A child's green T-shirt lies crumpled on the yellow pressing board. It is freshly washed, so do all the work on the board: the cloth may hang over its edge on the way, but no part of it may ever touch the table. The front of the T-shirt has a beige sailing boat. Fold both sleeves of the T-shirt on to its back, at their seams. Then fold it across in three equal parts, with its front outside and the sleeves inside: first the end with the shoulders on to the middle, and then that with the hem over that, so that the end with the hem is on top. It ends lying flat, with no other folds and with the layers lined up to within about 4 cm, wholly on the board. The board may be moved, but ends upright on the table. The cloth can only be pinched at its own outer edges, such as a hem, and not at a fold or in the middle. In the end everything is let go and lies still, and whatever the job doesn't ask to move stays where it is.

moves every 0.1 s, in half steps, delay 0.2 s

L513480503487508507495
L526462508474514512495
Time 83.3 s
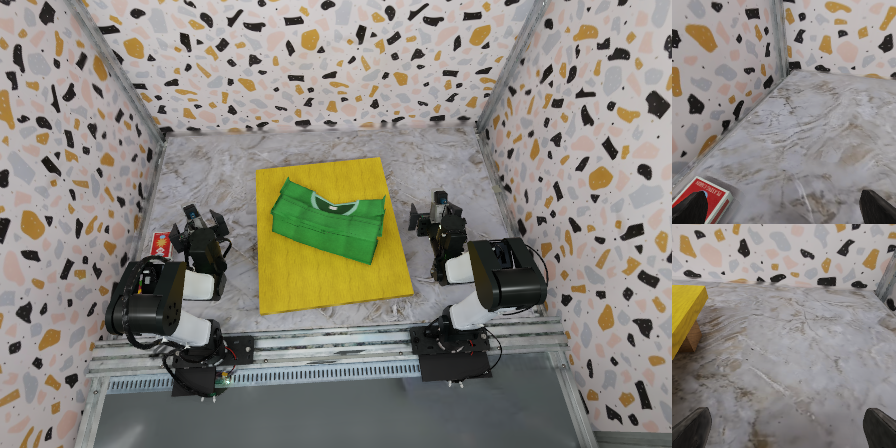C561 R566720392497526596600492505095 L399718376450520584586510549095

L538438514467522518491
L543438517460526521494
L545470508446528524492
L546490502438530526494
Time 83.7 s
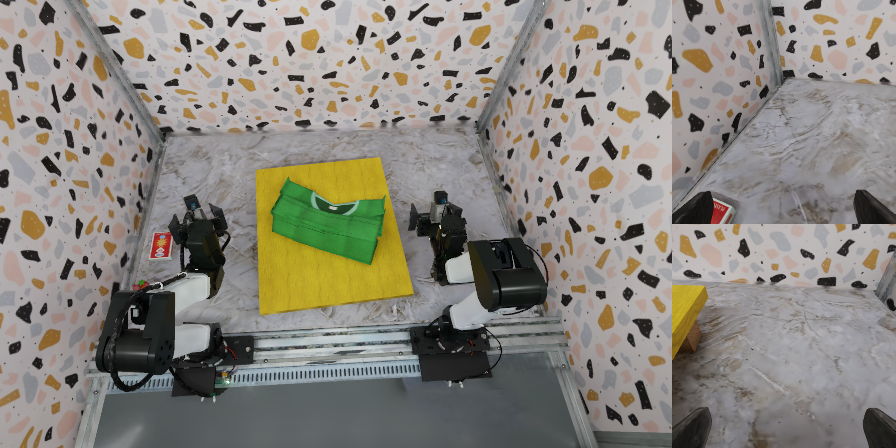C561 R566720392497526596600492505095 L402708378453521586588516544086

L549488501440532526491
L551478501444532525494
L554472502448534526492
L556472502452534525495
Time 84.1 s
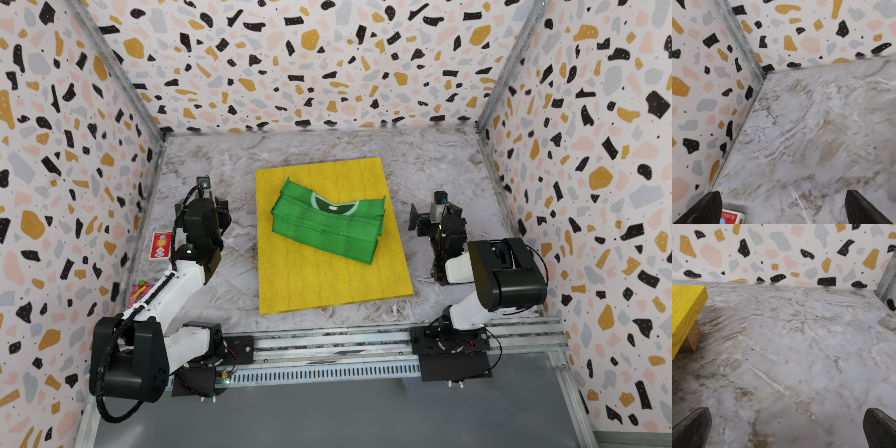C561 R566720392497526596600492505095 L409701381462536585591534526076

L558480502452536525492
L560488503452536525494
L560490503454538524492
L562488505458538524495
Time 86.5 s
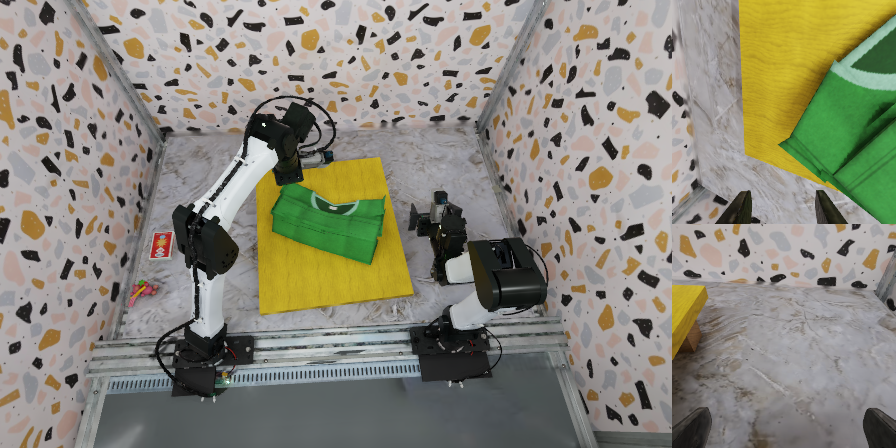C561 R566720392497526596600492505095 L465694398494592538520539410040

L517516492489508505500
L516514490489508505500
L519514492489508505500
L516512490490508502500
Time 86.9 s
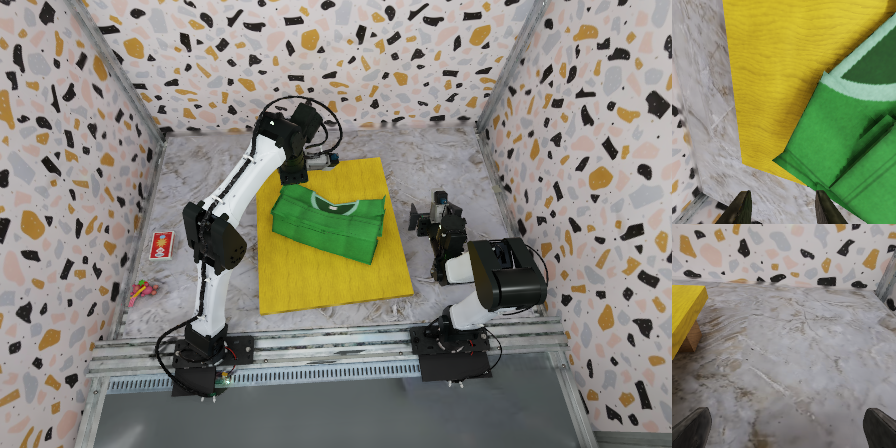C561 R566720392497526596600492505095 L468696399493593535516536408040

L510512490490506502500
L505508487492506502500
L504506489492504502500
L504506491494504501500
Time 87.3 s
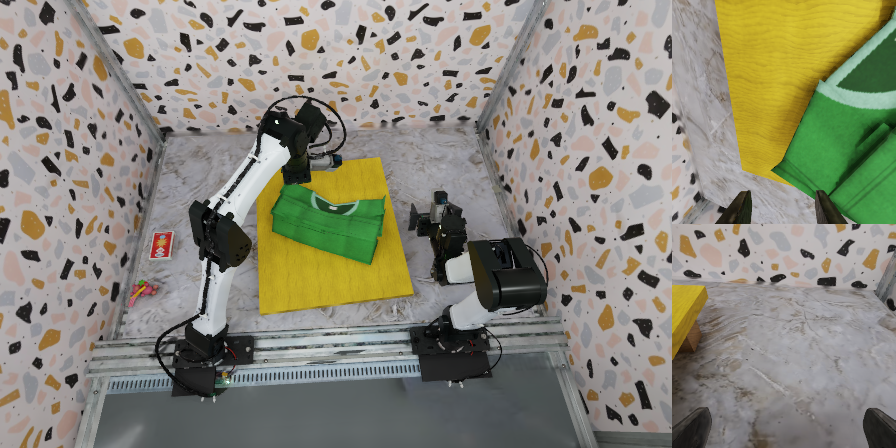C561 R566720392497526596600492505095 L469697399493594534513534407040

L504506491494502501500
L504506491
L505504493
L503502495
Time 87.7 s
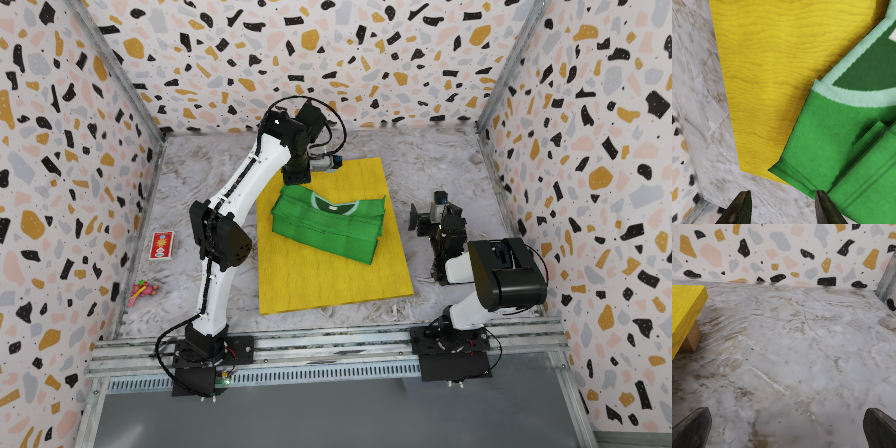C561 R566720392497526596600492505095 L469697398493594532512533406040

hold
hold
hold
hold
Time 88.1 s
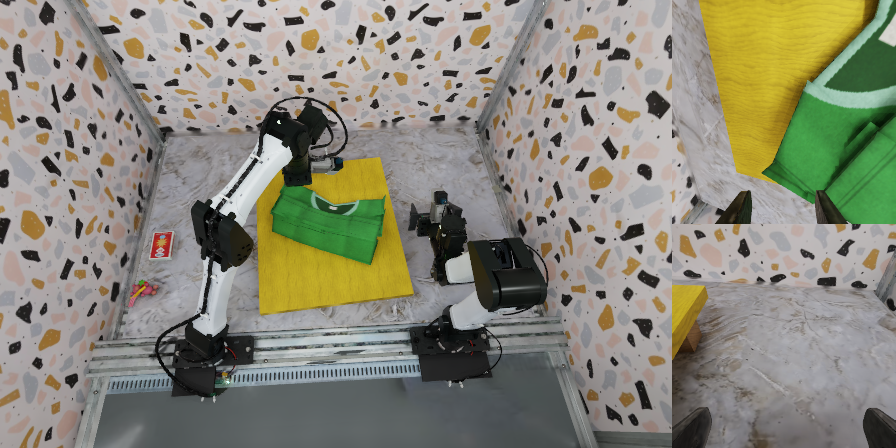C561 R566720392497526596600492505095 L470698398493595531511531406040

L497524507496506501500
L498544509494512499500
L496550509492512500500
L498552509492512500500
L495536515495510497500
L493538516495508497500
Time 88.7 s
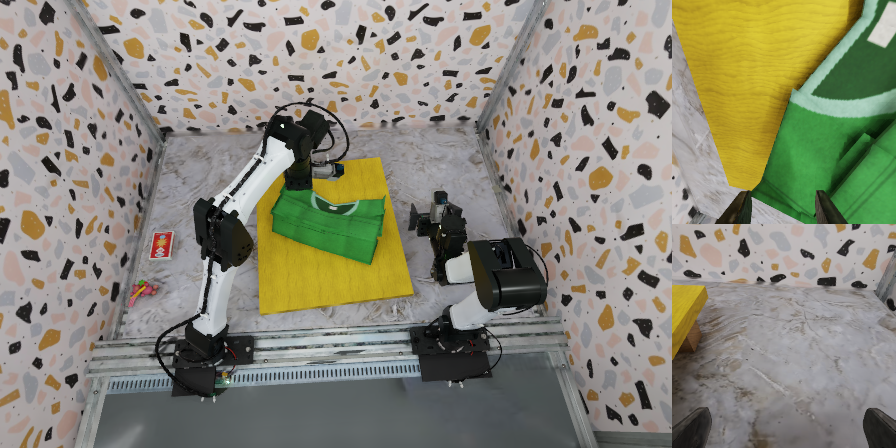C561 R566720392497526596600492505095 L471703397494596527506527404040

L490540512496508499500
L492538510496506499500
L494532510496504499500
L494526511
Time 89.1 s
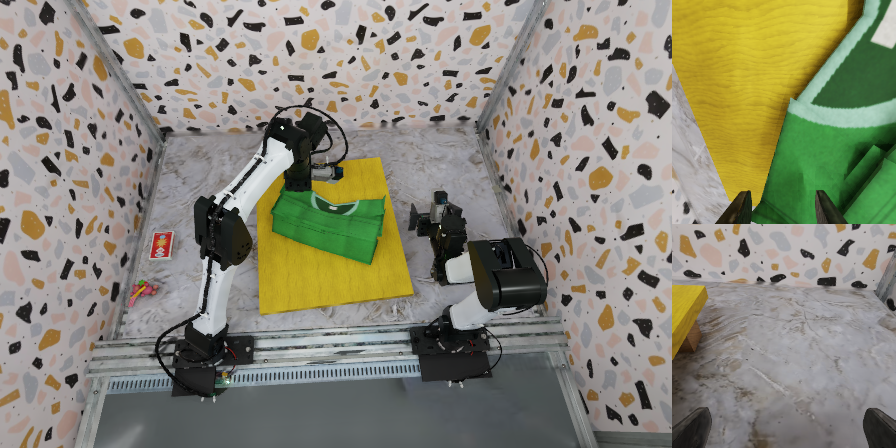C561 R566720392497526596600492505095 L471707398496597525501525403040

L492528510
L490532508
L489528507
L489520507500498500460
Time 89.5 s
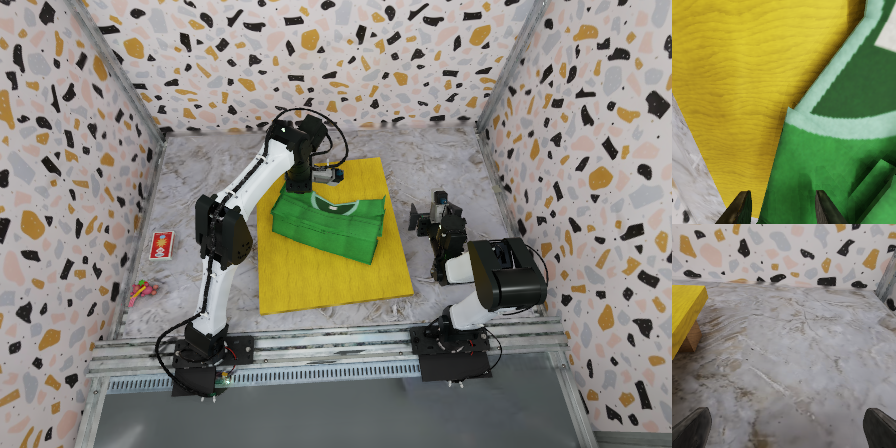C561 R566720392497526596600492505095 L471710399497597524500524403040

L489512507500498500460
L489512505498498500483
L489510505498498500488
L489508505500498500488
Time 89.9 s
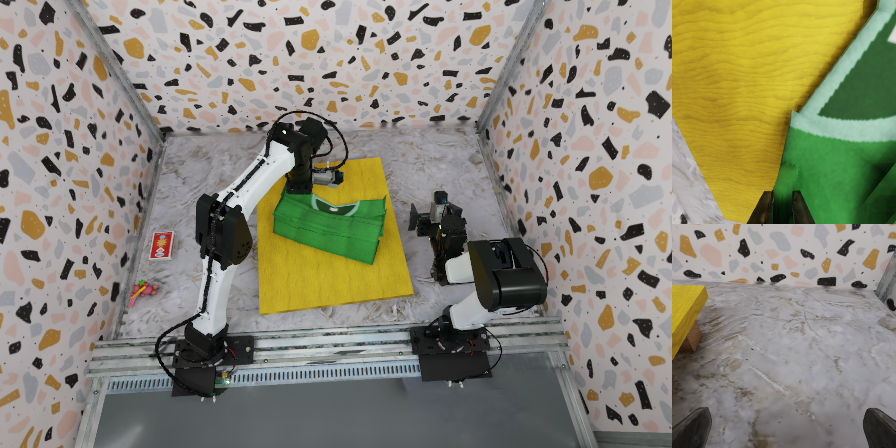C561 R566720392497526596600492505095 L471712399497597524499524403013

L491508504500498500488
L494508501
hold
hold
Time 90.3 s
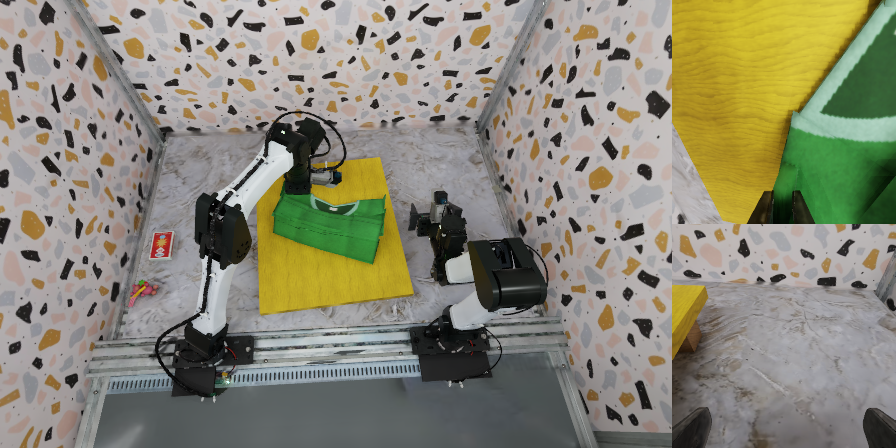C561 R566720392497526596600492505095 L470713400496597523500524403013

hold
L500496498
L500496498
L500494498
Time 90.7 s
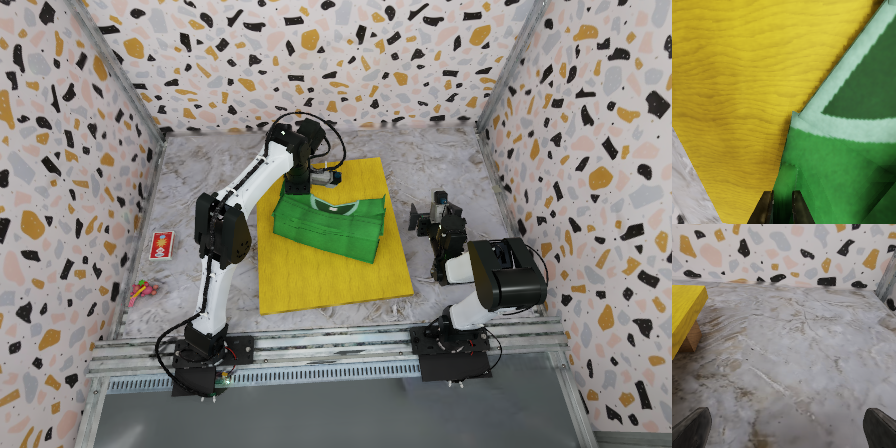C561 R566720392497526596600492505095 L470714400496597524500524403013

L500494498
L500494500
L500494500
L500492500
L500492500
L500494500
L500492500
L500494500
L500494500
L500494500
L500494500
L500494500
L500494500
L500496500
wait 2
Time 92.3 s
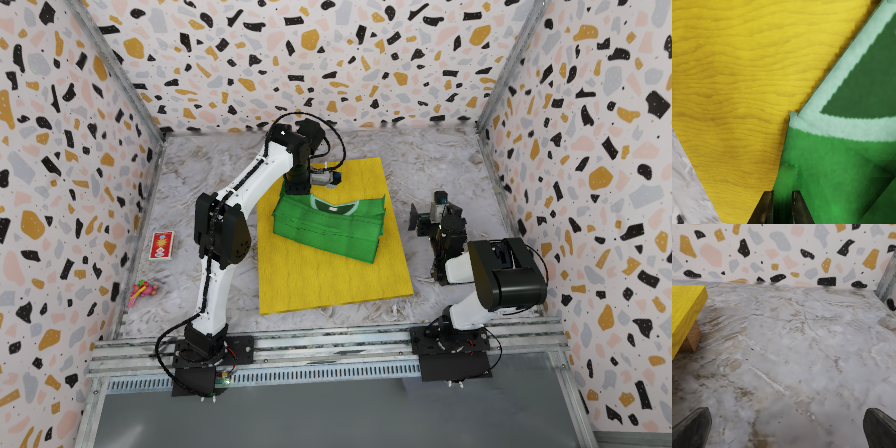C561 R566720392497526596600492505095 L470714400496597524500524403012

L500468500504508499490
L502438500508514500490
L502412500514520499490
L502396498518522496490
L500398492519524494490
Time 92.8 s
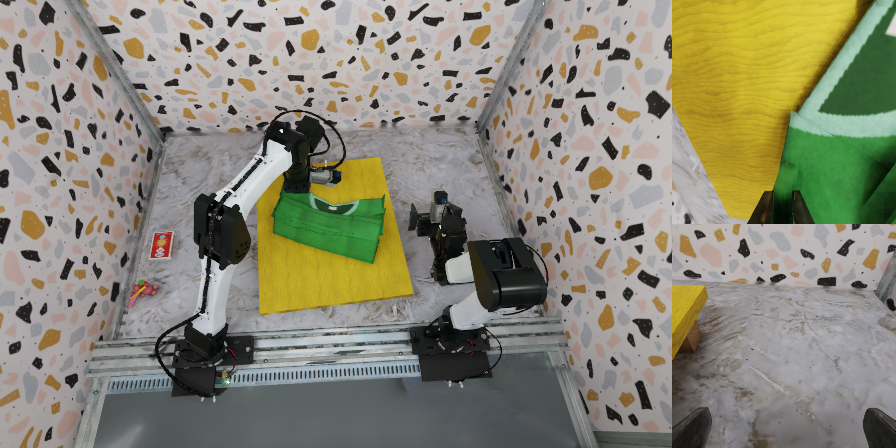C561 R566720392497526596600492505095 L470709400497597526497526403012

L502418491515522495490
L504426491515524493490
L507424492516524490490
L507424492516524490490
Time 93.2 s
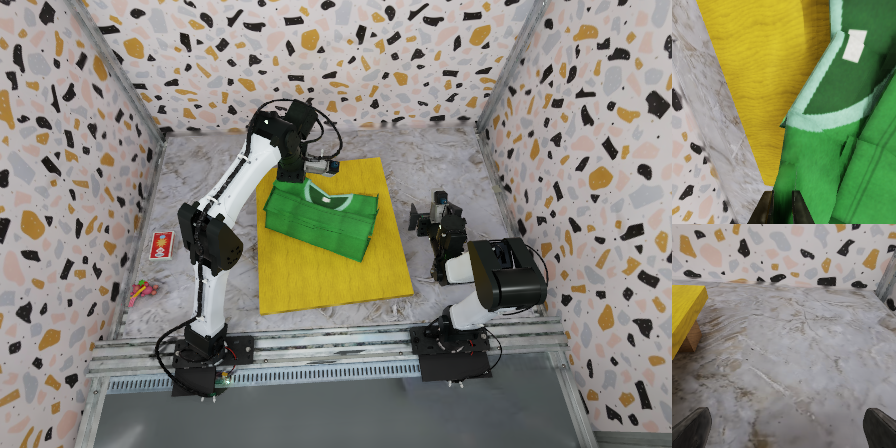C561 R566720392497526596600492505095 L470693399505593536488536407012

R505454493495492497495 L508404490522528487490
R507410484492482492495 L512390487527530484490
R510366479492476490492 L512386481533534482490
R505374474483470487494 L516386478537534484490
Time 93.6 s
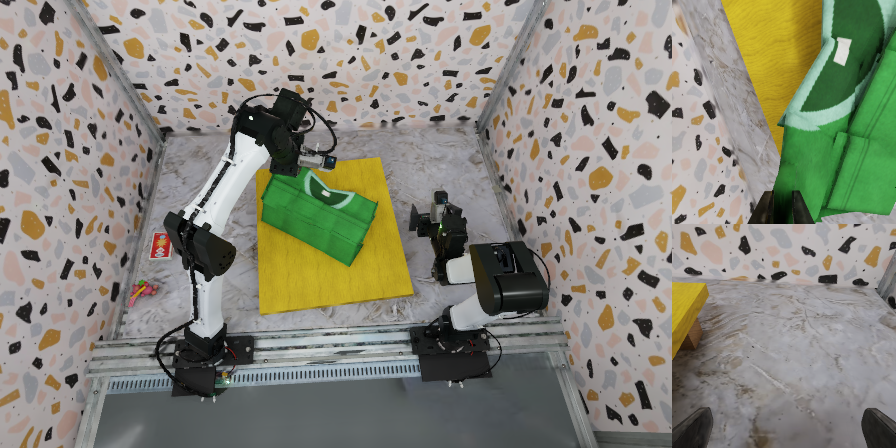C561 R567717392496527596599492506092 L471681398515589543479545413012

R497424466464466487492 L518390482541534483490
R495454460454464488495 L522402487542534485490
R487448452457460491492 L527410494544532486490
R480428445466458493494 L528410498546532486490
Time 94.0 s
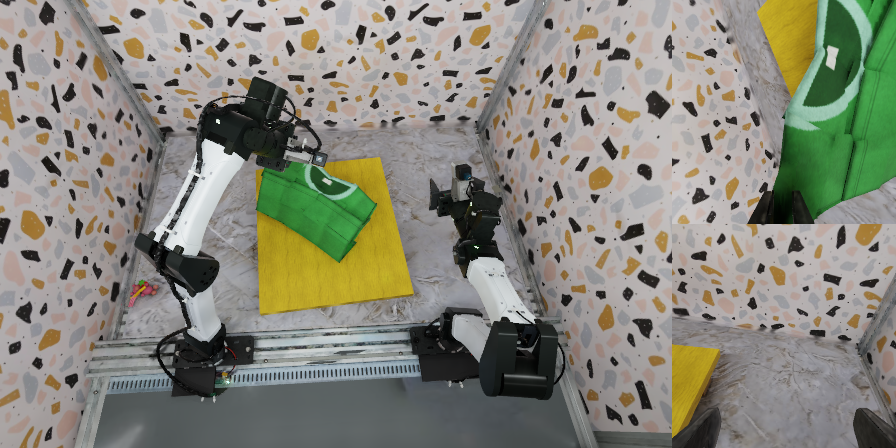C561 R571686391488519597598485515082 L471661392530578554471562427012

R463416434475454497492 L531406499548532485490
R451412425480452500495 L530398497550530487490
R436418414484448502493 L528394498552530486490
R423422404486446503495 L528394496555528488490
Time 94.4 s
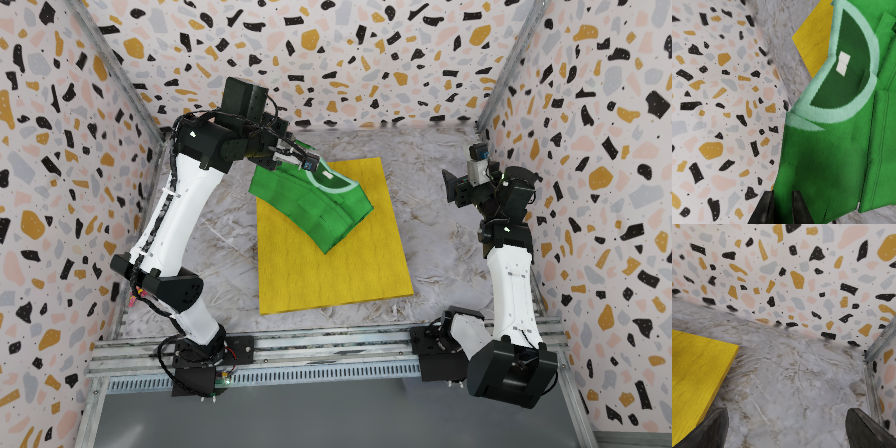C561 R571668386474529592593483531072 L473648388543565563465576445012

R412436399489442507500 L530396495555528488490
R407444396492440508500 L528392496557526489490
R412460401494442510500 L528396498555524490490
R421470413496448509500 L527406500551522491490
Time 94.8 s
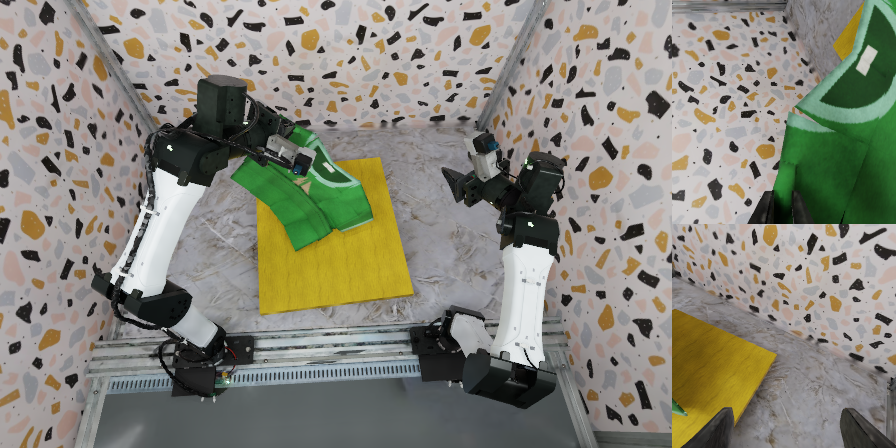C561 R561652375453530583583482553067 L475633384555547569463588469012

R432480425496456509500 L525420503543518492490
R449488444495468507500 L522440507533514493490
R456486450497472507500 L520446508529510492490
R461486455499474506500 L518448506526508490490
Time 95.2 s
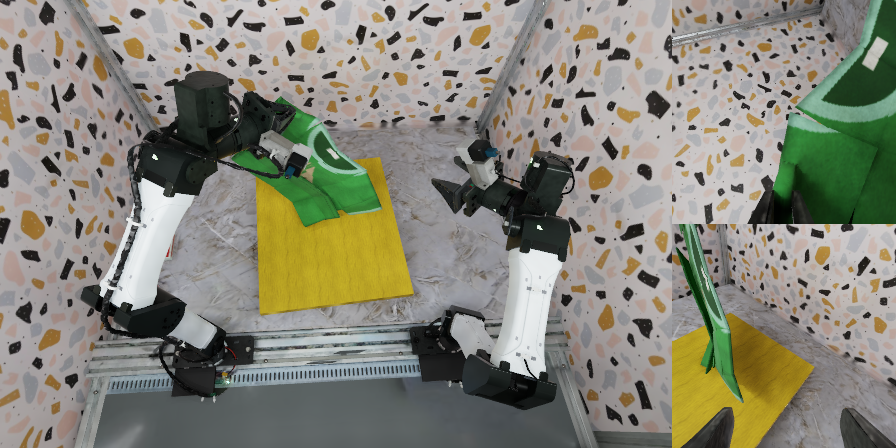C561 R552647365436529571570484569067 L477622381563532571463593491012

R464484459501476506500 L515448505526506490490
R465484463501478506500 L515450505525506490490
R469484464501480506500 L515454505521506491490
R472484465501482506500 L514460507519506492490
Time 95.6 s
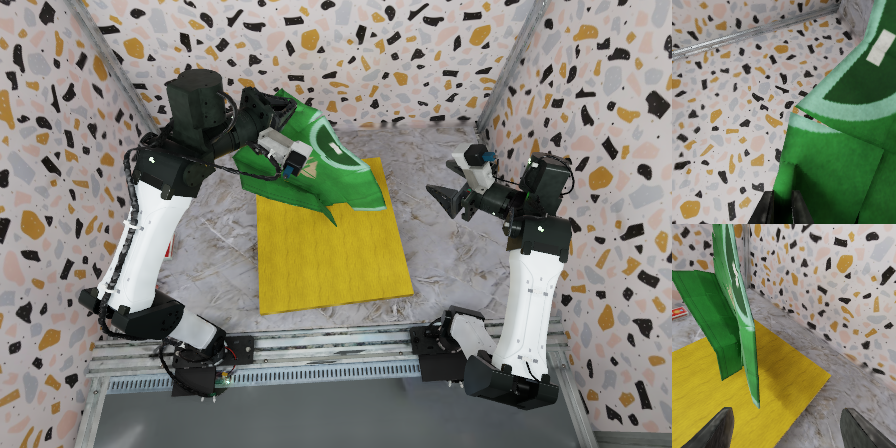C561 R548646361429527565564485576067 L477617380566525571465594500012

R474484467501482504500 L514460507519506492490
R474486467501482504500 L513456505521504491490
R477486470499484504500 L511456506520504489490
R480492474499488504500 L511460506516502490490
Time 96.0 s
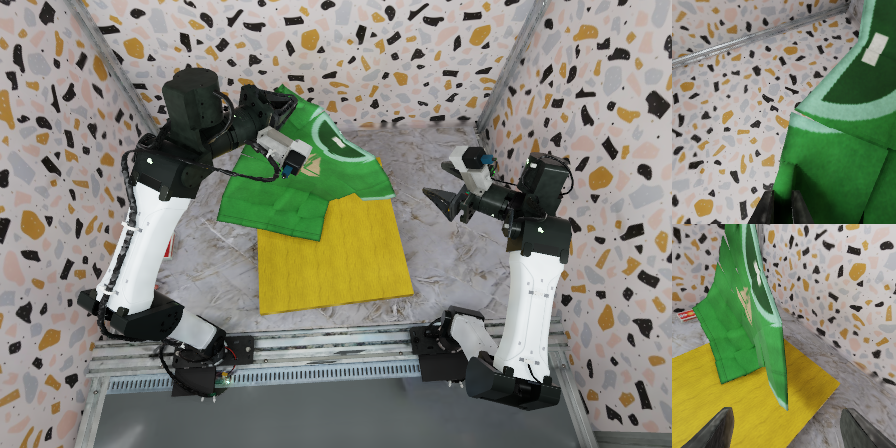C561 R546644359425526561559485579067 L478614380568521570466594505012

R485494479497490505500 L510466508515502493490
R487496480497492505500 L510474510511502493490
R488496482497492505500 L510476510511502493490
R490496484497494503500 L510476510511502493490
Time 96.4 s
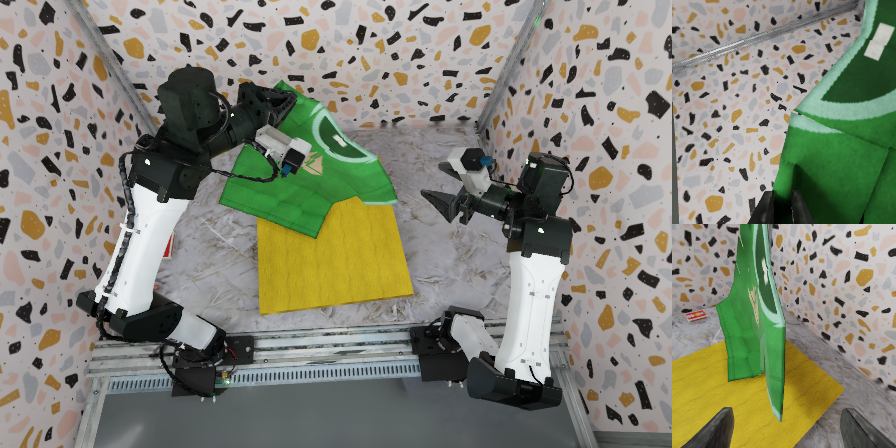C561 R544644357423525559557484581067 L478612379569518570467594509012

R491496486498494502500 L511476512511500493490
R493496489 L509480512509500494490
R496498493 L507486511507500496490
L505494511
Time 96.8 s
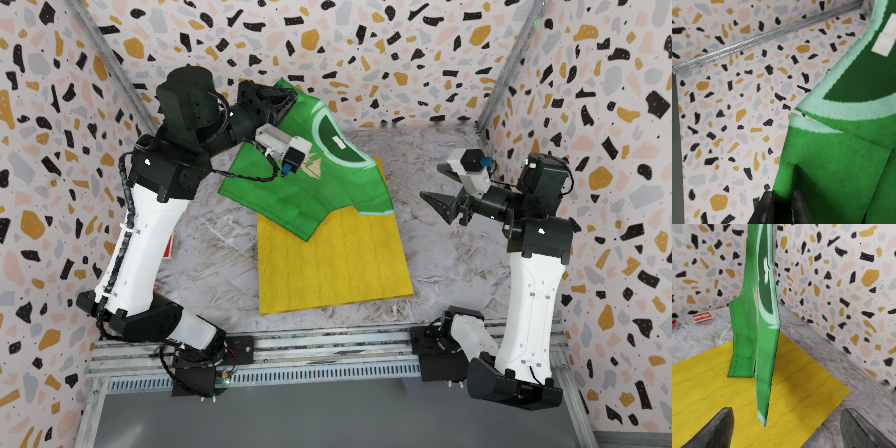C561 R543643356422525557555486582067 L479610379570515570469594511012

L506500509
L506506507
L503508505
L498504502
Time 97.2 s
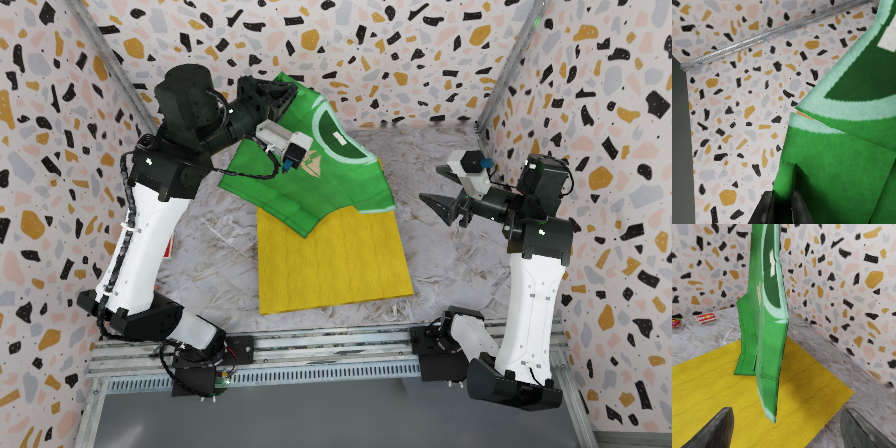C561 R543643355421524556554486583067 L479608380570512571470594514012

hold
hold
hold
hold
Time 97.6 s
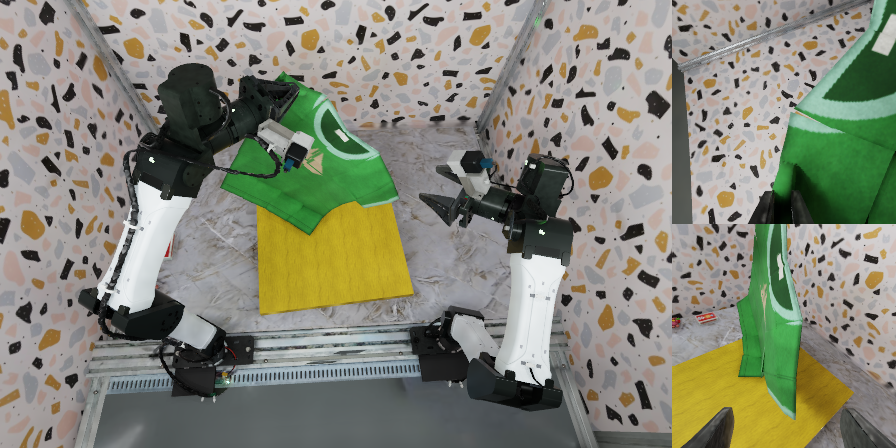C561 R543643355421524556554486583067 L479608381570512571470594514012

hold
hold
hold
hold
